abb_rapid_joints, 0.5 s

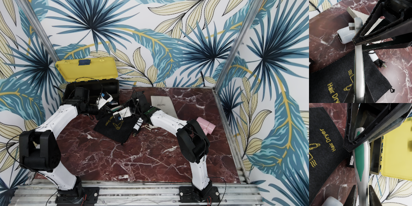R joints 41 114 87 1 -13 -85, 422 106 182, 50 74 -45, 43 24 87, 15. L joints -2 97 75 -39 46 41, 391 171 167, 30 -73 -62, -86 -49 16, 10. Camera -111 -58 886, 62 -2 -78, -1 -100 2
T_ROB_R: MoveAbsJ [40.7,114.4,87.0,0.5,-12.9,-85.1], vmax, fine, tool0;
T_ROB_R: g_MoveTo 15.4;
T_ROB_L: MoveAbsJ [-1.5,97.1,75.2,-39.1,45.9,41.4], vmax, fine, tool0;
T_ROB_L: g_MoveTo 10.1;

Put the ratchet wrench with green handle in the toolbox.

T_ROB_R: MoveAbsJ [40.7,114.4,87.1,-0.2,-12.9,-85.1], vmax, fine, tool0;
T_ROB_R: g_MoveTo 50.4;
T_ROB_L: MoveAbsJ [-1.3,97.3,75.5,-39.3,45.9,41.6], vmax, fine, tool0;
T_ROB_L: g_MoveTo 0.0;
